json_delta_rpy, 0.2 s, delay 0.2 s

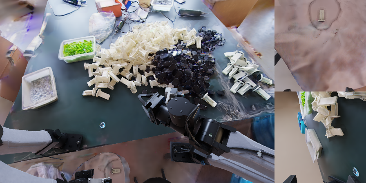R 156 -73 179, 56 73 -39, -27 -28 -92, 59. L -155 149 -49, 2 1 -100, -98 -17 -2, 59. Camera -42 -83 622, 48 8 -87, 9 -100 -4

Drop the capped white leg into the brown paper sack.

{"right": {"grip": 0.65}, "left": {"position": {"x": -0.5, "y": -0.8, "z": 19.2}, "rotation": {"roll": 0.0, "pitch": 0.2, "yaw": 0.1}, "grip": 0.65}}
